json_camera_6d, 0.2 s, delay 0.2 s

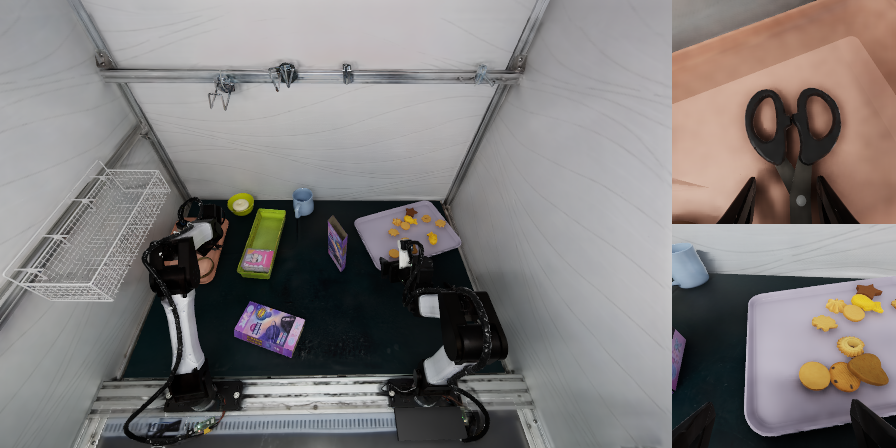R 206 121 982, -23 -42 88, 97 -12 20, 94. L -528 88 1092, -61 31 73, 37 -71 60, 44. Camera 927, 1 -63 -78
{"right": {"position": [0.206, 0.121, 0.982], "rotation": [-0.019, -0.900, -0.435, 0.973, -0.116, 0.197], "gripper": 0.094}, "left": {"position": [-0.528, 0.088, 1.092], "rotation": [-0.705, -0.635, -0.316, 0.367, -0.708, 0.604], "gripper": 0.044}}

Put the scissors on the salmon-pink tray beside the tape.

{"right": {"position": [0.184, 0.138, 0.974], "rotation": [0.020, -0.936, -0.353, 0.944, -0.099, 0.316], "gripper": 0.094}, "left": {"position": [-0.515, 0.074, 1.067], "rotation": [-0.718, -0.634, -0.288, 0.383, -0.705, 0.597], "gripper": 0.044}}
